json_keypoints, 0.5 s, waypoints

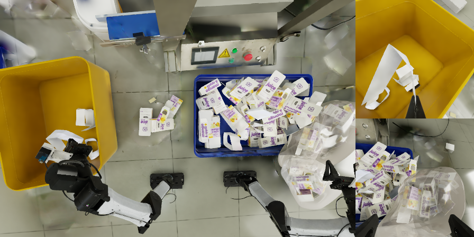R 216 -461 414, 73 -20 -65, -8 -97 21, 95. L 320 574 372, 52 51 -68, 79 -59 16, 0. Camera 476 221 1063, -11 -6 -99, 0 -100 6
{"right": {"points": [128.5, -436.6, 492.4, 220.7, -405.4, 401.6, 211.2, -516.9, 426.1]}, "left": {"points": [256.7, 511.7, 453.5, 327.6, 567.6, 373.8, 311.8, 579.4, 370.5]}}

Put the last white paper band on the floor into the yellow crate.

{"right": {"points": [128.3, -438.0, 493.1, 221.0, -403.3, 404.3, 214.3, -515.4, 427.4]}, "left": {"points": [266.5, 539.9, 446.9, 335.7, 603.8, 371.9, 318.8, 614.5, 368.2]}}
